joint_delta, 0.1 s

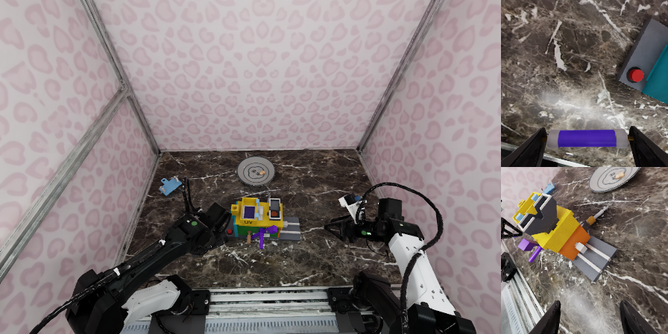R joints -18 51 36 -53 -55 -31, 205 -225 162, 43 71 -55, 56 -69 -46, 53. L joints -38 61 42 -59 -11 -60, 173 208 98, 27 2 -96, 39 -92 9, 82. Camera -140 64 874, 66 -1 -75, -2 -100 0

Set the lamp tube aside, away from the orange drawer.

R500500500500500500501 L696608550536582586489
